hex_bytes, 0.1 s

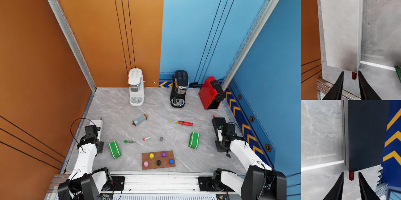R 462 840 317, 34 91 22, 94 -35 -3, 33. L -354 831 306, -35 90 24, 93 35 5, 33. Camera 877, 0 76 64, 100 0 0

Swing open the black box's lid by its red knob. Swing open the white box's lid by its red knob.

7FC803808806803805A91800800800800800800A9A
